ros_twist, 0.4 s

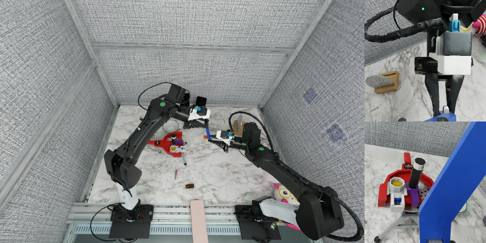R 291 -76 244, 32 92 -25, 92 -23 31, 18. L 302 -35 355, -10 -91 -41, -92 24 -31, 25. Camera -100 82 882, 62 -2 -79, 0 -100 2

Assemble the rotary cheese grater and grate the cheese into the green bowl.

right_twist: {linear: {x: 0.001, y: 0.003, z: 0.000}, angular: {x: 0.00, y: 0.00, z: 0.00}}
right_gripper: {position: 0.031}
left_twist: {linear: {x: 0.000, y: 0.000, z: 0.000}, angular: {x: 0.00, y: 0.00, z: 0.00}}
left_gripper: {position: 0.000}
